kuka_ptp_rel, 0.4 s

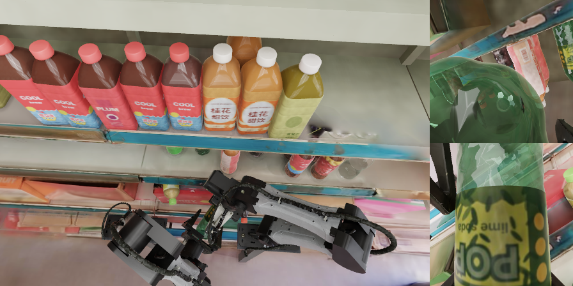R joints 63 56 33 -53 0 -87, 82 -68 394, 11 21 -97, 49 84 24, 63. L joints -122 115 42 -52 -78 77, 32 -27 382, 89 -43 -16, 46 81 37, 91. Camera -146 -45 1236, 49 2 -87, 6 -100 1

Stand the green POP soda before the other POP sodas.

R: PTP_REL {A1 -0.24, A2 0.16, A3 -0.08, A4 0.02, A5 -0.37, A6 -0.34}
R: GRIP(22.1)
L: PTP_REL {A1 -7.82, A2 5.43, A3 8.40, A4 -25.40, A5 9.24, A6 -23.94}
L: GRIP(90.9)
